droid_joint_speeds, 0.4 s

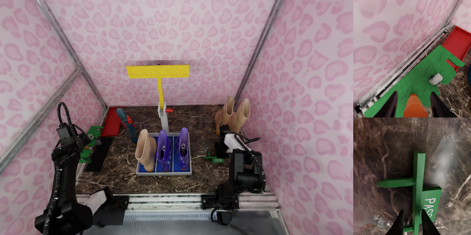R joints -8 90 53 -51 0 79, 258 -340 33, 2 1 -100, -100 -6 -2, 26. L joints 25 60 57 -40 -13 -13, 268 466 233, 56 51 -66, 68 -73 1, 46. Camera -112 -82 889, 63 1 -78, -1 -100 -2

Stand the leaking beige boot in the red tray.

[0.00, 0.01, -0.01, 0.04, 0.00, 0.00, 0.72, -0.22, -0.19, 0.20, -0.66, -0.15, -0.22, 0.50]
